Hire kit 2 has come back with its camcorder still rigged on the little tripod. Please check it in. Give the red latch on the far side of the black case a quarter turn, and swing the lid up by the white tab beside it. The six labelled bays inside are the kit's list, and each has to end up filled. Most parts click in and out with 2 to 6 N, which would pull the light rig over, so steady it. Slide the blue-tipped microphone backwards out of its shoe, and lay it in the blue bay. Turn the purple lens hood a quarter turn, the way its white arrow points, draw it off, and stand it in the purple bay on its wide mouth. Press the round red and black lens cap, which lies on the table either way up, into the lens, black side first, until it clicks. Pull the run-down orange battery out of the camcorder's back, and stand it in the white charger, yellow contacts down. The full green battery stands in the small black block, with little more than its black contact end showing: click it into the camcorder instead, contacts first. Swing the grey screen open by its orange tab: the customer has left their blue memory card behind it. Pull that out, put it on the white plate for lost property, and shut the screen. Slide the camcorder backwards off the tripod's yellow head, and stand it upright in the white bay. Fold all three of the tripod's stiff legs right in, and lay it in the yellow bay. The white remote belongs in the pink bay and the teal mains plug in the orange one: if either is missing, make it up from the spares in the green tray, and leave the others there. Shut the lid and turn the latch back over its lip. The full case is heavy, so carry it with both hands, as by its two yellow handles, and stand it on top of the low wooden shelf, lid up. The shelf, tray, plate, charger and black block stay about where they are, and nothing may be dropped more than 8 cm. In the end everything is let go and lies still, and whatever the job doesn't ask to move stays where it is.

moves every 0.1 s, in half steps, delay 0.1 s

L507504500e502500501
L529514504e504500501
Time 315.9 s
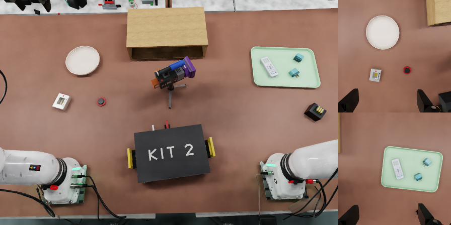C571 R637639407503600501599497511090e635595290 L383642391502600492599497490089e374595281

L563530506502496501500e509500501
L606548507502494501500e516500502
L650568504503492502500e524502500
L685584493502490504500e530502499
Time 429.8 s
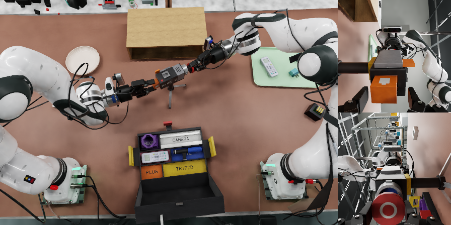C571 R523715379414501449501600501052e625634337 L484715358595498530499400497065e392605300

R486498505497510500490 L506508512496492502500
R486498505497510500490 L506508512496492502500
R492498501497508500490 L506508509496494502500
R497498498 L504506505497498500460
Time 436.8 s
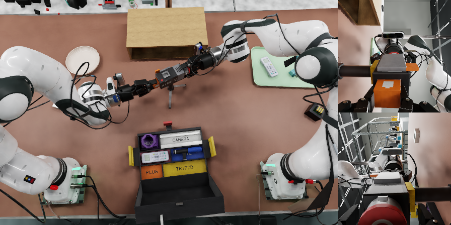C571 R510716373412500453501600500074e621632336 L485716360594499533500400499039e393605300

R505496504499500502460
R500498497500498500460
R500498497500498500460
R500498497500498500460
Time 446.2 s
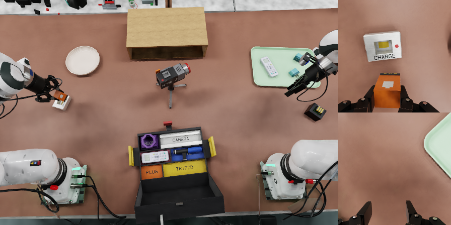C571 R645727353460589477556543571056e640592280 L362732350525597501536489593039e370592261

R565494468517492487500 L433526521485484521490
R568494467517492487500 L458522521489488512490
R573494467516492484500 L478518521494492505490
R583496466518490481500 L486516519495494504490
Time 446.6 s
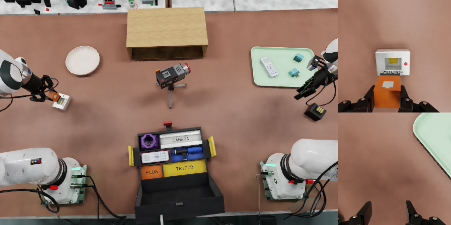C571 R659728350470594482556533576056e640592275 L354734350516599498531497595039e369592263

R564494470515492486500 L488516516495496504490
R563494467515492486500 L488514516495496504490
R569494466516492484500 L488514516496496502490
R582496465518490481500 L491514516
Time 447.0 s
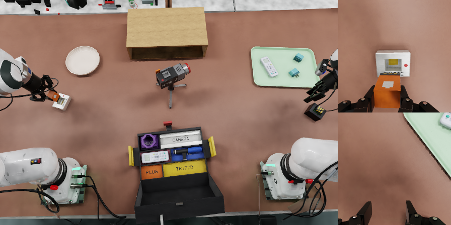C571 R669729347478597486556524579056e640591272 L353734350515599497530498595039e369592265

R564496470515492486500 L492514511
R562494468515492486500 L495510506
R560494472513492485500 L499504502
R560494472513492485500
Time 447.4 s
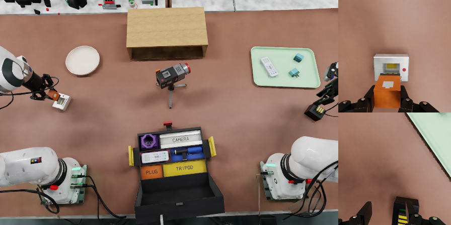C571 R681730344487599491555515582056e640591269 L352736352514599496529500596039e369592269

R554494473512492487500 L502494497
R543494474513492489500 L502494497
R534494477511494491500 L502494497
R525492479509494491500 L502494497
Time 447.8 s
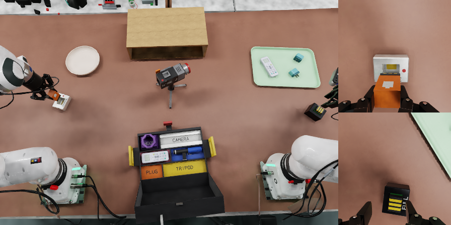C571 R690730342494600495553507584056e641591267 L352737353514599496529500596039e369592270

R518492481507496493500 L502494497
R514490483506496495500 L502494497
R514490483508496496500 L502494497
R514492483506496495500 L502494497
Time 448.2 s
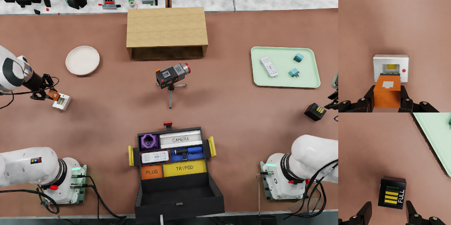C571 R694730341498600497552504585056e641591267 L352736353514599496529500596039e369592270

R516492482506496495500 L502494497
R509492484505496496500 L504496495
R503492485506496499500 L505498494
R499490487 L503500492
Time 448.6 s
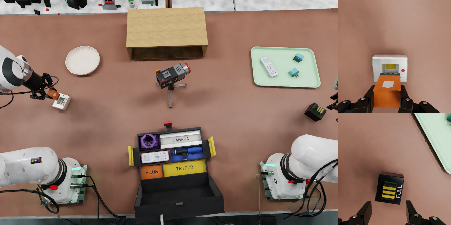C571 R696731340500600498552502586056e641591266 L352736353514599496529499596039e369592269

R497490488 L504502495
R495490489
R494490488
R495490489
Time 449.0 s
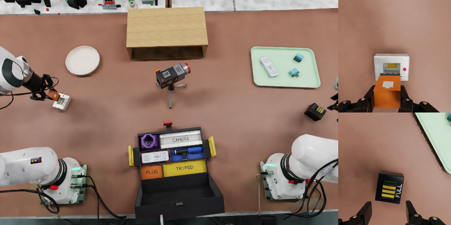C571 R697730340500600498551501586056e641591266 L352736352514599496529499596039e369592268

R496492492
R496496495
hold
hold
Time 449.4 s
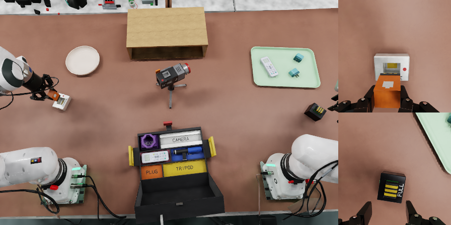C571 R696729339500600500550500586056e639591263 L352736352514599496529499596039e369592268

R503502502
R503502502
R503502502
R503502502
R503502502
R503502502
R503502502
R503502502
R503522502497508500500 L499514504499500502490
R503542502497518500500 L496528505496498505490
R503564502497526500500 L496538505496498505490
R502580501497530500500 L495548506495498506490
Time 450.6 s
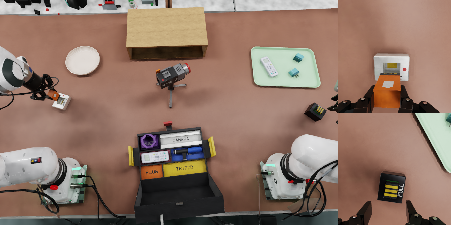C571 R696731339500600501553499585056e640591264 L352736352514599496528499596039e369592269

R498588499499528502500 L495550504494500505490
R496588499499526502500 L495550504495500504490
R496580499499520502500 L495546504
R494572501498516503500 L495544506
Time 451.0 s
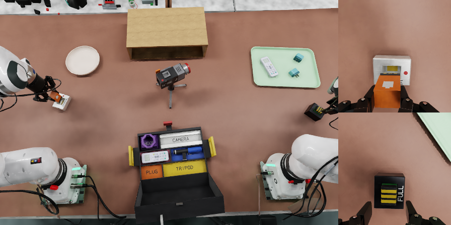C571 R697741338501600500562499579056e645592274 L352741352513599495527501596039e368593273

R492560501499510504500 L495534506
R491552506500508503500 L497526508
R491536509 L498518506
R490524510 L499514509
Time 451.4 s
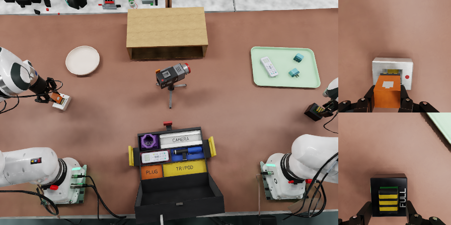C571 R697749337501600500565500576056e648594281 L352744352513599494527502596039e367594276

R489514509 L499512509
R490508510 L499512509
R491506509 L500512507
R495504506 L498510506
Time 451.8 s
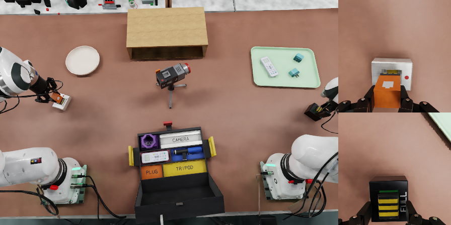C571 R696751338500600500566500575056e649594284 L352744352512599495527502596039e367594277

R499504502 L499510504
R502502501 L499510502
L500508500
L501508498
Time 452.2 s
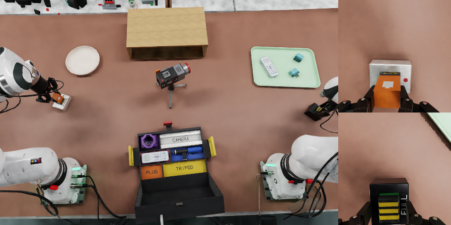C571 R696751338500600500566500575056e649594285 L351747353512599494528503596039e367594280

L501506498
L501506498
L500510500
L500516500
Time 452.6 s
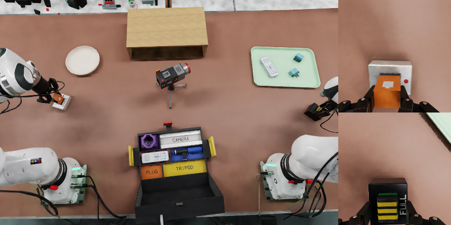C571 R696751339500600500566500575056e649594285 L352748353512599493528503596039e367595281

L500518500
L500520500
L503514500
L502514501
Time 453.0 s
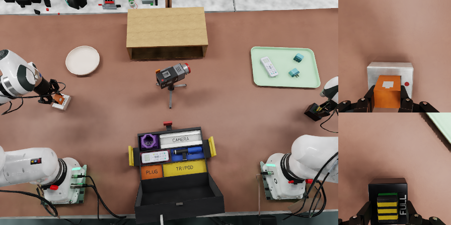C571 R696751339500600500566500575056e649594285 L351751353511599493528503596039e366596284

L502514501
L503510500
L503506500
hold
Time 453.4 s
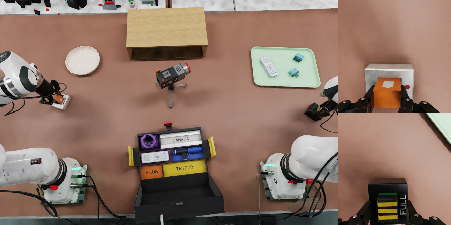C571 R696751339500600500566500575056e649594285 L351753353511599493527504596039e366596286

hold
hold
R500500500500500500460 L503500500501502498533
R500500500500500500460 L503500500501502498533
R500500500500500500460 L501500498501502498533
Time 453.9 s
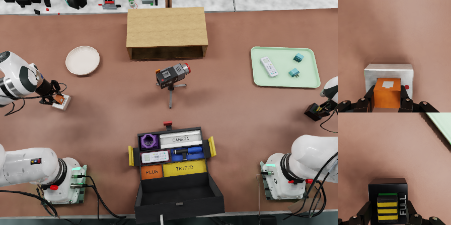C571 R696751339500600500566500575040e649594285 L351753353512599494528503596048e366596286

R501500498500500500461 L501500498500500500524
R500500500500500500470 L500500500500500500512
R500500500500500500470
R500500500500500500470
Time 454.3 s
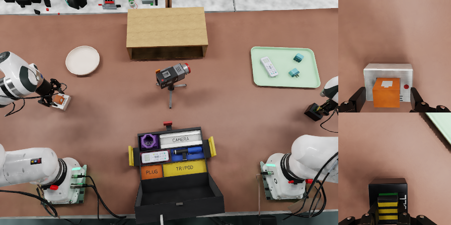C571 R696751339500600500566500575031e649594285 L351753353512599494528502596072e366596286

hold
R503488507503500500490 L497474515504500501500
R507476515505500496490 L492448529510500503500
R507470517507500497490 L490434535513500502500
R509458519508500496490 L491428516507500500500
R507446517508500496490 L494428491500500500500
R505438514507500497490 L511434474495502494500
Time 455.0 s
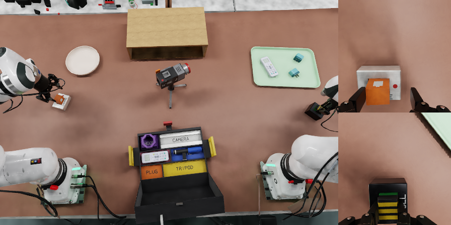C571 R697750340501600501566499575031e649594284 L351748358512599498528498596072e367595283

R503434507 L526436467494506491500
R499432502 L543442474499510487500
R498434499 L557446482504512484500
R502430501505502496490 L571448487508514479500
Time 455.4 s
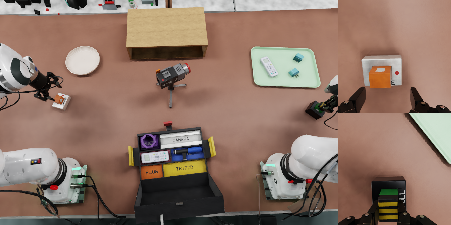C571 R698745342500600503565497576031e647593279 L355742357516599496531499595072e368594277

R504426505506502495490 L577450486511514478500
R505416504505502494490 L577452486511514478500
R501408498504502495490 L575450485511512478500
R484416488497502500490 L573450484514512478500
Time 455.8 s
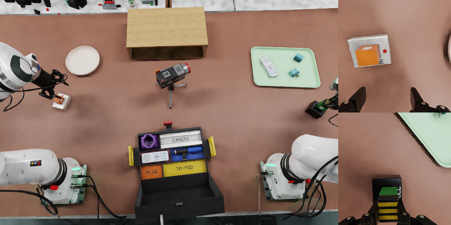C571 R699737343501600505565495576031e644592272 L366737358526597499536491593072e369593273

R467424481492500504490 L573450484514512478500
R442444481487494508490 L575450485514514478493
R427460485485490511490 L575450485514514478493
R416468494485488514490 L577448486516514477493
